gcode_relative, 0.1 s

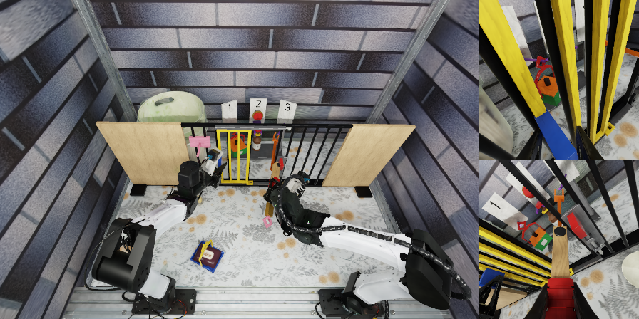R 328 -62 214, 94 9 -31, -13 -77 -62, 23. L 424 134 204, 84 -51 -20, -54 -82 -18, 34. Camera -128 70 886, 64 -1 -77, 0 -100 1

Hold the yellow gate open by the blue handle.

T1 G91 G1 X2.2 Y-4.2 Z0.1 A-3.5 B0.0 C1.7 S0.0
T2 G91 G1 X0.0 Y0.0 Z0.0 A0.0 B0.0 C-0.2 S32.5
